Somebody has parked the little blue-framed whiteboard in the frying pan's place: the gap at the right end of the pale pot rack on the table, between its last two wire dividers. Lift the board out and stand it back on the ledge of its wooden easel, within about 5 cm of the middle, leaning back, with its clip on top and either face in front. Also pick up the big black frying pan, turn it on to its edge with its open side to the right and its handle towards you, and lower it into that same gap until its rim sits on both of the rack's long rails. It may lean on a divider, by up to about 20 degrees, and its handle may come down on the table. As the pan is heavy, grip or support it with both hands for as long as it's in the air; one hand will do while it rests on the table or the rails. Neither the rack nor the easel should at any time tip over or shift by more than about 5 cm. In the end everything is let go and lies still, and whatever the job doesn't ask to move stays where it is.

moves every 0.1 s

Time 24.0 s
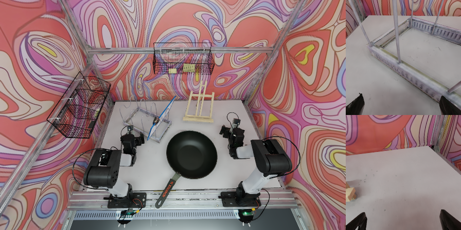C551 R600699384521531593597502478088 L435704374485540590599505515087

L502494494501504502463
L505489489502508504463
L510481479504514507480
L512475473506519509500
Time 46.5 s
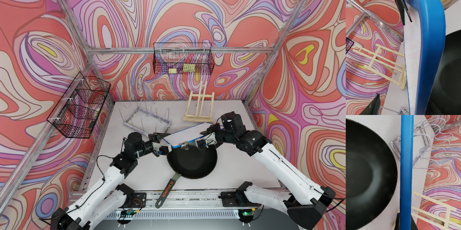C551 R536652340440564547474428565003 L498655335585521548518575436049

R503500500 L478496491
R503501500 L470498488495496499500
R503501500 L469504488490496499500
R508501512497505498498 L478516497483494499500
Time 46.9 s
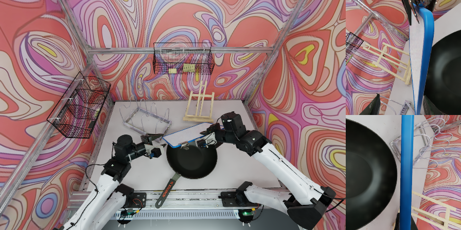C551 R536652341440565547474429565003 L489651332584518552522576439049

R513500525495508497498 L487524504477493498500
R518499537492512496498 L495526508475493496500
R520496540492513497498 L497524511476491496500
R521496537491512497498 L496521512478490496500
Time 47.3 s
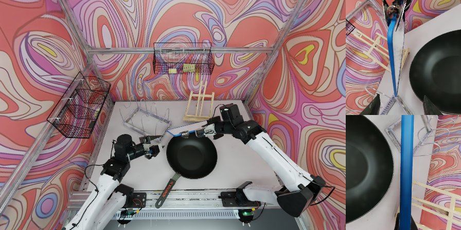C551 R541653353448570549479434573003 L488656332582524551527563427049

R523500535489512497498 L496521513479489496500
R524504533488512497498 L495521514479488496500
R524507531487511497498 L495521514479488496500
R524511529486511497498 L495521514479487497500
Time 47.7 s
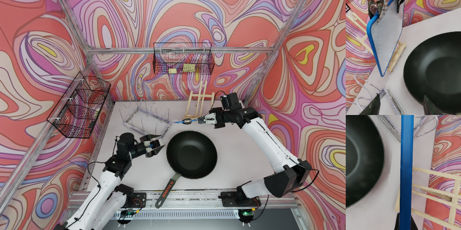C551 R548654367457577548486442580003 L487660335580529553535549420049

R524512529485512498498 L496521513480487497500
R524514528485512498498 L496521513480487497500
R524517527485512498498 L495521513480486496500
R524520526485512498498 L495523514478486496500
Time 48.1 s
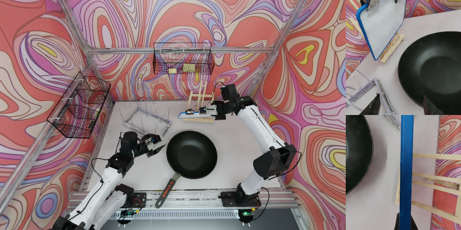C551 R554658380464583543494452587003 L488665338576536553543533416049

R519516516487510498498 L495519512482487497500
R516514510489509499498 L496521512480487497500
R514512505490508499498 L496521512479485496500
R511507501492506500498 L497525513477484496500
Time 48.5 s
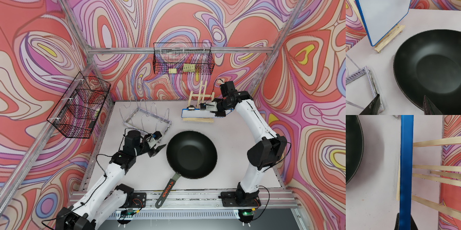C551 R558662386469586539500459591003 L488671341573543553551516416049

R509505498494505500498 L497525513476483495500
R506504494495503500498 L497524512476482495500
R505502493495503500498 L496524512476481495500
R504502493496502500498 L497523512477481495500
